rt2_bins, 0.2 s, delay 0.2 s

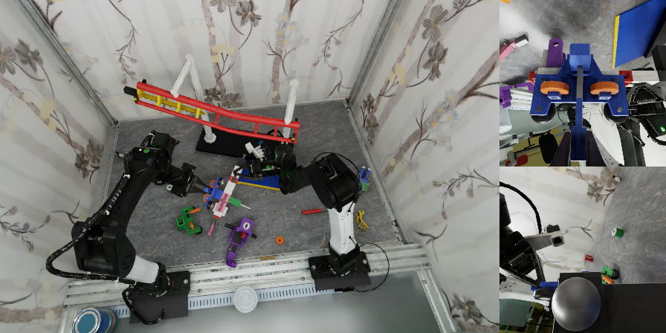R 332 11 135, 1 100 -5, 33 -5 -94, 19. L 253 124 193, -8 -67 -74, 79 -49 36, 14. Camera -129 -4 961, 50 -3 -86, -10 -99 -2

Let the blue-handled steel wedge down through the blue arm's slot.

0 128 128 128 128 128 128 245 129 128 124 128 128 128 228
